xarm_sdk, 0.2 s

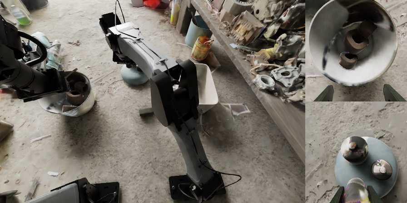R 533 50 128, 56 -4 -83, -12 -99 -4, 32. L 320 278 197, 36 10 -93, 27 -96 0, 70. Camera 60 -10 557, 48 -8 -87, -8 -100 4
right.set_servo_cartesian([533.0, 49.6, 128.4, -177.6, -33.9, -8.5])
right.set_gripper_position(292)
left.set_servo_cartesian([320.4, 278.2, 196.6, -179.7, -21.8, 15.4])
left.set_gripper_position(647)

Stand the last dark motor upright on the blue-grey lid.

right.set_servo_cartesian([532.6, 41.1, 111.3, -179.5, -31.7, -7.5])
right.set_gripper_position(0)
left.set_servo_cartesian([320.4, 277.9, 196.8, -179.8, -21.9, 15.5])
left.set_gripper_position(648)
